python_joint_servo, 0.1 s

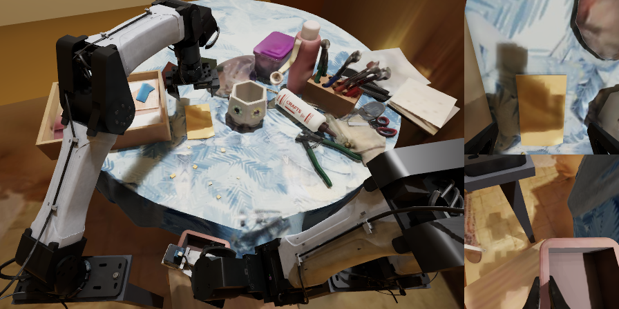R joints 95 106 35 23 15 17, 10 78 -8, 20 66 -72, 95 -30 -1, 10. L joints -27 143 138 -76 -4 -35, 469 86 80, 17 0 -99, 13 -99 2, 95. Camera -84 8 558, 57 -4 -82, -4 -100 2
right.servo_j([1.656, 1.842, 0.603, 0.394, 0.260, 0.291])
right.gripper.move(0.010)
left.servo_j([-0.465, 2.503, 2.410, -1.323, -0.072, -0.604])
left.gripper.move(0.095)

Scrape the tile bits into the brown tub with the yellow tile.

right.servo_j([1.619, 2.022, 0.547, 0.668, 0.254, 0.251])
right.gripper.move(0.000)
left.servo_j([-0.471, 2.515, 2.423, -1.334, -0.092, -0.626])
